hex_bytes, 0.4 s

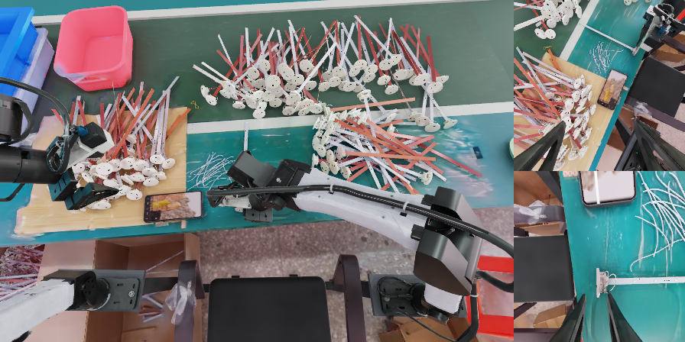R -23 663 162, -33 94 1, 2 0 100, 26. L -314 490 194, 46 85 24, 49 -1 -87, 91. Camera 708, 0 93 37, 100 0 0

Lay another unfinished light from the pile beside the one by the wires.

7A48CE56C6F08EEA0EB52800800800800800800000
